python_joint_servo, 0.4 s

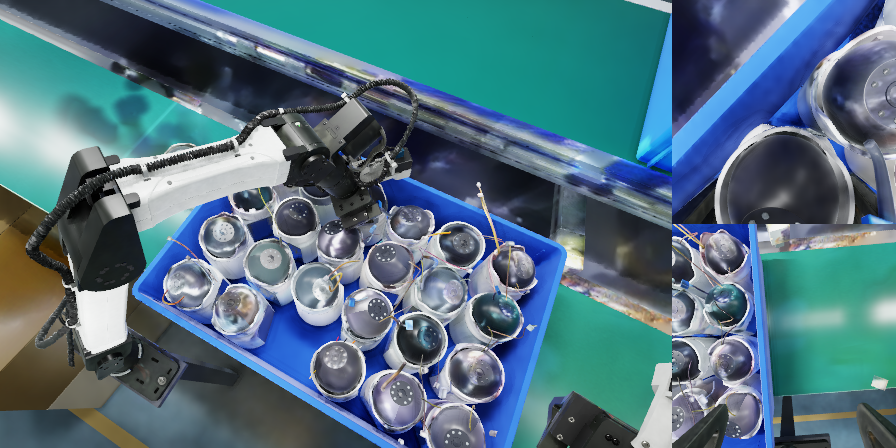R joints -4 62 78 -78 0 0, 226 -328 269, 46 -4 -89, -8 -100 0, 91. L joints -28 120 101 -45 9 16, 440 53 122, 32 -34 -88, -72 -69 0, 85. Camera 117 -60 735, 37 20 -90, 48 -88 0
right.servo_j([-0.073, 1.084, 1.354, -1.366, 0.005, 0.002])
right.gripper.move(0.091)
left.servo_j([-0.481, 2.090, 1.769, -0.788, 0.154, 0.288])
left.gripper.move(0.085)

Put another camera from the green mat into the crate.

left.servo_j([-0.480, 2.086, 1.761, -0.779, 0.154, 0.281])
left.gripper.move(0.069)
